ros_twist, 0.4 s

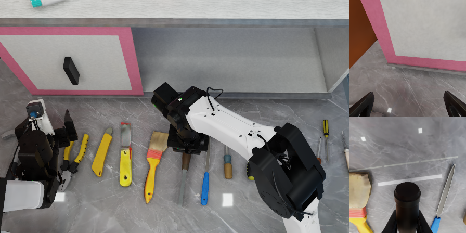R 287 -38 37, -4 -2 -100, -14 -99 3, 25. L 361 339 84, 92 22 -34, 20 -98 -8, 96. Camera -1 -9 879, 42 1 -91, 0 -100 -1

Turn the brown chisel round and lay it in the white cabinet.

right_twist: {linear: {x: -0.006, y: 0.002, z: 0.000}, angular: {x: 0.00, y: 0.01, z: 0.00}}
right_gripper: {position: 0.008}
left_twist: {linear: {x: 0.000, y: 0.000, z: 0.000}, angular: {x: 0.00, y: 0.00, z: 0.00}}
left_gripper: {position: 0.096}
